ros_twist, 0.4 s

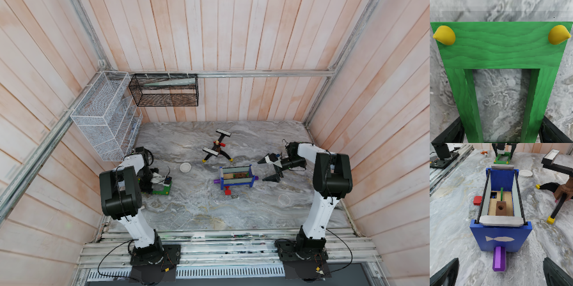R 333 -184 96, -5 90 -43, 100 8 5, 91. L 307 377 16, -1 0 -100, -100 10 1, 77. Camera -117 59 880, 63 -1 -78, -2 -100 0

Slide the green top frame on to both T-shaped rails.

right_twist: {linear: {x: 0.000, y: -0.001, z: -0.001}, angular: {x: 0.00, y: -0.01, z: 0.00}}
right_gripper: {position: 0.092}
left_twist: {linear: {x: -0.012, y: -0.037, z: 0.055}, angular: {x: 0.00, y: 0.00, z: 0.06}}
left_gripper: {position: 0.064}
